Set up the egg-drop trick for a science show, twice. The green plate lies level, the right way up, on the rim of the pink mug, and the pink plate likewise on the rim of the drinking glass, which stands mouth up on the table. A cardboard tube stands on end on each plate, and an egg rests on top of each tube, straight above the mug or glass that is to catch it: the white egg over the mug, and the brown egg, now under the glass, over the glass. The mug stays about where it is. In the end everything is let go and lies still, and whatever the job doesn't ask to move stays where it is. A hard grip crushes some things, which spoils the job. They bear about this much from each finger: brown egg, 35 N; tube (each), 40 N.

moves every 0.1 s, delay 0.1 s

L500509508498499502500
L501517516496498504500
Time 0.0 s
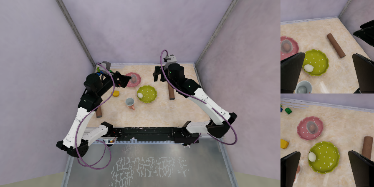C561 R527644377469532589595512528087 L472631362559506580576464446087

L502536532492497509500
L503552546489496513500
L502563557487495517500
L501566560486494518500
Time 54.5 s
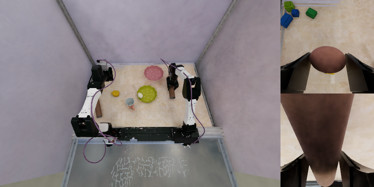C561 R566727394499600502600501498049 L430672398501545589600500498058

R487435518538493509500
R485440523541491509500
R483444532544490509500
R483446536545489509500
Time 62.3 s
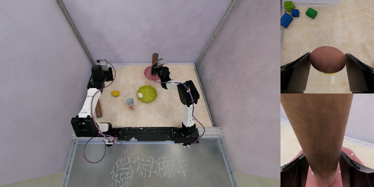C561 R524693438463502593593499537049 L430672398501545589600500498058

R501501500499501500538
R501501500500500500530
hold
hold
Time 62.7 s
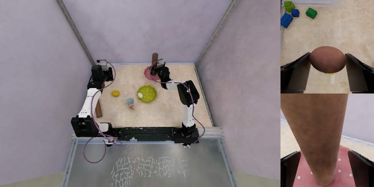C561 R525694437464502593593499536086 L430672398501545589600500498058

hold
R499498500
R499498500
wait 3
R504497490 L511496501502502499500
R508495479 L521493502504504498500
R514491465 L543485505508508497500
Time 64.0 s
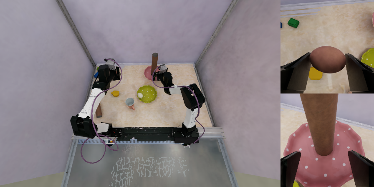C561 R531696421464510593593499536086 L452666399520535592598497480058

R513458465507500503500 L575466513517512491500
R506472480505500502500 L576466515517513491500
R502486489 L576461516518512490500
R499494495 L577453515520513489500
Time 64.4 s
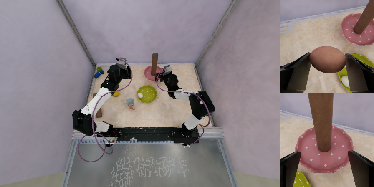C561 R535686413464503593593499536086 L476662400537523590593494463058

R499497497 L578449514521513488500
R499497497 L573454518520513488500
R499496497 L568460522519513489500
R499495497 L551471525516510490500
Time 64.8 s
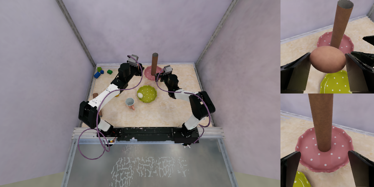C561 R535687413464503593593499536086 L499654405551506586586493450058

R499495498 L538479523514509492500
R500496499 L523481513511507494500
L515479505509505495500
L509477500508504496500
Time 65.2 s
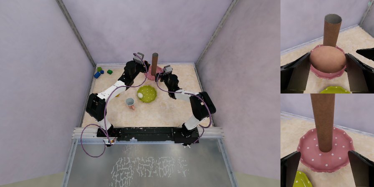C561 R534685412463502593593499537086 L507654411555499583583492445058

L507478499507503496500
L506482499506502497500
L506484499505502498500
L505487499504502498500
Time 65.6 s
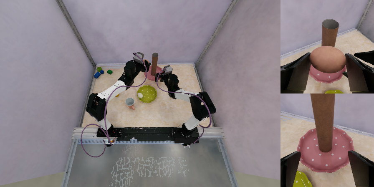C561 R534685412463502593593499537086 L508651411556495582582493443058

L504492500
L503499500
L502504500
L501505500
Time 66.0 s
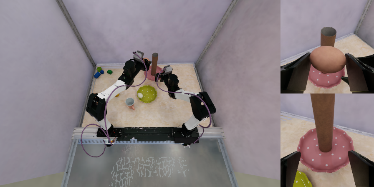C561 R534685412463502593593499537086 L508648411557491582581493442058

L501504500
L501503500
L500503500
L500503500
L500502500
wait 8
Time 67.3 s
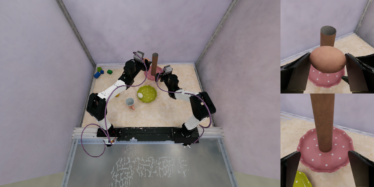C561 R534685412464502593593499537086 L509649411557492581581493442058

hold
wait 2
L506492507
L511484515
L519473526
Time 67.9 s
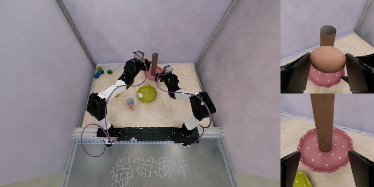C561 R534685412464502593593499537086 L510648412558492581581493442058

L522469531
L524476534
L524487534497499502500
L518500527496499503500
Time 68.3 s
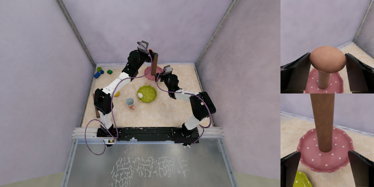C561 R534685412464502593593499537086 L518634424558487581581493441058

L518510528495499503500
L519513531495499503500
L516508527497499502500
L513516523498499502500
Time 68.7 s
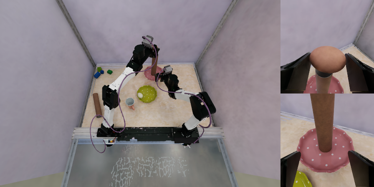C561 R534685412464502593593499537086 L526635433558489581580493441058

L509526518497499502500
L505528512
L502526508
L499519503
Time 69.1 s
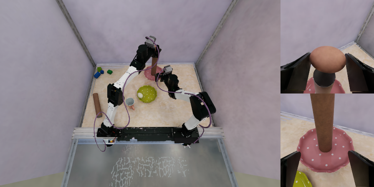C561 R534685412464502593593499537086 L528643437558494581581493441058

L497516501
L496508500502499498500
L495500498503498498500
L495495498504499497500
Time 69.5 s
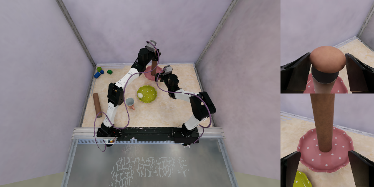C561 R534685412464502593593499537086 L529653438558497581581493441058

L494493497504499497500
L494495497504499498500
L494494496503499498500
L493497496
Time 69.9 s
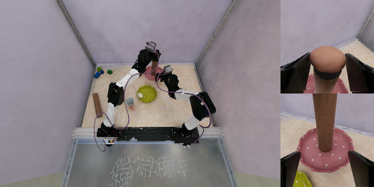C561 R534685412464502593593499537086 L530654439558493581581493441058

L493500495
L493500495
L493500495
L494500496
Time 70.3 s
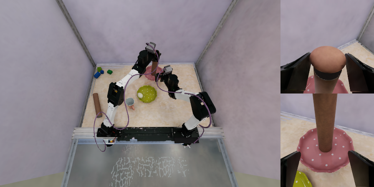C561 R534685412464502593593499537086 L530653439558491581581493441058

L493501496
L494501496
L494501496
L494500497
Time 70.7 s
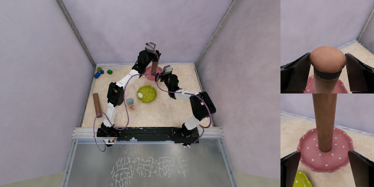C561 R534685412464502593593499537086 L529653438558491581581493441058

L496500498
L497500500
L497500500
L498500501
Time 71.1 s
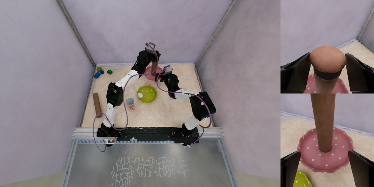C561 R534685412464502593593499537086 L529654437558492581581493441058

L498500501
hold
hold
R500500500500500500494 L500500500500499500529
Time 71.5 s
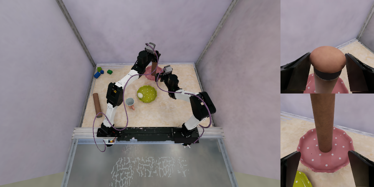C561 R534685412464502593593499537086 L529654437558492581581493441058

R500500500500500500494 L500500500500500500529
R500500500500500500489 L500499500500500500524
R500500500500500500493 L499498501
R500500500500500500495 L500497500
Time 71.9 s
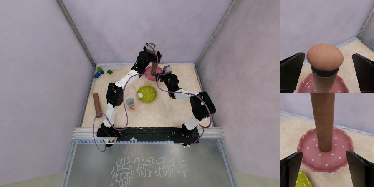C561 R534685412464502593593499537077 L528654437558494581581493441086

L500496500
L500497500
L500496500
L500497500
L500497500
L500497500
L500497500
L496490494
L492483489
R496503497498498495500 L482478474
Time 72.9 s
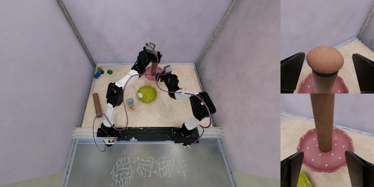C561 R534685412464502593593499537074 L528654436558494581581493441086

R492506494497496491500 L475473462
R484512488494491481500 L456485454498497501500
R475513483492486473500 L443493454497494501500
R468511478491481468500 L431516463493489503500
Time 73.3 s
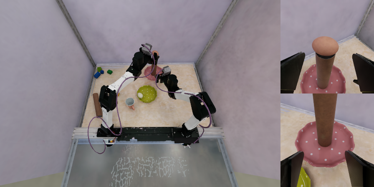C561 R533691410462512592592493539074 L519648424558495581581493442086

R465504477492477466500 L423534476489485505500
R466504475493474465500 L419549486486483506500
R467509474492472464500 L419560489484482507500
R469514471492470465500 L420565486482483507500
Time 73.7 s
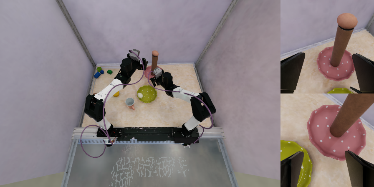C561 R524695405453533582577471556074 L495652414547502588588493453086

R469518471491468465500 L421563483481483507500
R469524470490466466500 L421561481481483507500
R468530470489465466500 L421560480481483507500
R469532467489463468500 L421563479480483507500
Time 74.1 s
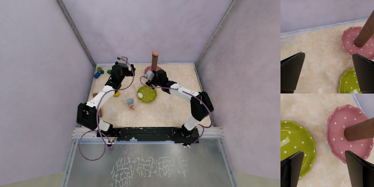C561 R515697399447554565548456576074 L470665408531516594595494470086

R470530466489462470500 L421566479480484507500
R471527465489460473500 L423566478479485507500
R471525465488460474500 L426565477480486507500
R471524464488458476500 L443554480482490505500
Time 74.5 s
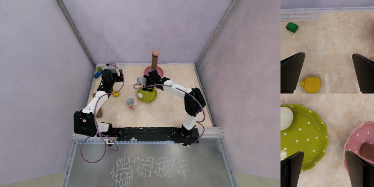C561 R506706392448574542508455589074 L443679403510531595600497491086

R471524462487457478500 L460545483485494504500
R473524461486458480500 L482532490489499502500
R476523460485459482500 L495525493492502501500
R482519463486465486500 L502520495493503500500
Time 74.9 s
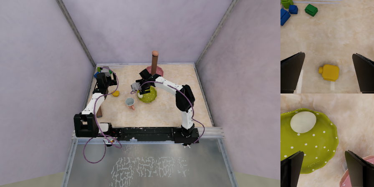C561 R496712386454587517467465587074 L429687399499539592600501501086

R488515466486471489500 L503518496494503499500
R496508472489481493500 L502517497494502499500
R499502478491488496500 L502517497494502499500
R500500482493492499500 L501516497494501499500
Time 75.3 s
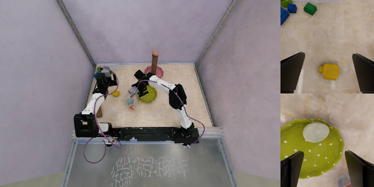C561 R493717381463593500443477579074 L430688398500540591600501499086

R498498484494494500500 L501514498495501499500
R496498487494495501500 L500511499496500500500
R496498487494496501500 L500508500
R496498489495497501500 L500504500
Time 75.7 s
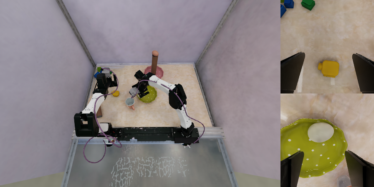C561 R493716380463593497440479577074 L430692397501545589600500499086

R496500491496498500500
R498502494
R499502498 L500498501
L500498501
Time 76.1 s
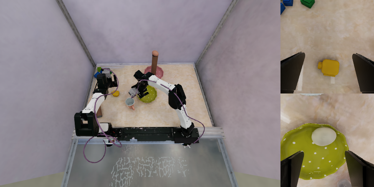C561 R492716377463593493439482577074 L430693397501545589600500499086

R501500502 L500498501
R500499503 L500498501
R500499503 L499498501
R500499503 L499498501
R501499502 L499498501
R501500502 L500498501
R501500502 L500498501
R501500502 L500498501
R501500502 L500498501
L500498501
L500498501
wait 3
R499511502
R498522502501499500500
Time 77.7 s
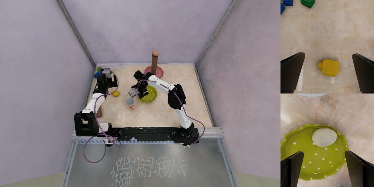C561 R492716377463592492439481577074 L430693397501545589600500499086

R498531503
R498534502
R497531504
R498523503
